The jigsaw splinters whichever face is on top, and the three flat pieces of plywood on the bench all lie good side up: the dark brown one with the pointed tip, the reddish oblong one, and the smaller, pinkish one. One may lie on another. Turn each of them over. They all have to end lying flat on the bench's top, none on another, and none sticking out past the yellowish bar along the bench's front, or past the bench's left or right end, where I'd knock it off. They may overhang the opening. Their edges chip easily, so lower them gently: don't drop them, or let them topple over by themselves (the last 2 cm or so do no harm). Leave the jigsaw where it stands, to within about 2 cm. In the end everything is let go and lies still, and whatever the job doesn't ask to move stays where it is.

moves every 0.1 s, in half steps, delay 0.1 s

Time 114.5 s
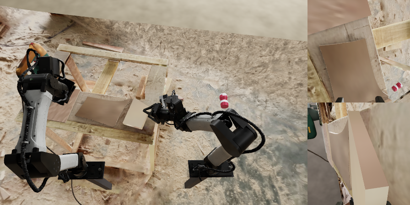C560 R493716360417546531543589482038 L410678365493590542540464584031

R511530487493498489500
R510522491494500493500
R507516494495500496500
R504512495
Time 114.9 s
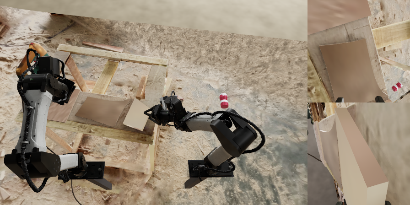C560 R494719359419551529547586481038 L410678365493590542540464584031

R503510497
R503508497
R503508497
R503508497
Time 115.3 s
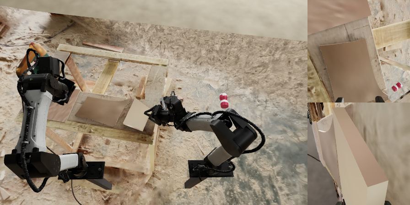C560 R495720359419551528547586480038 L410678365493590542540464584031

R503504499
hold
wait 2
R511506493496500494500
R525514486491498490500
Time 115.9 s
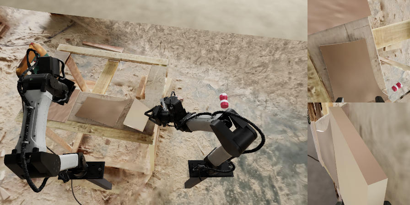C560 R495721358419552528548585479038 L410678365493590542540464584031

R532512482492498488505
R535502481493498489505
R539504480494498487500
R540510479492498486500
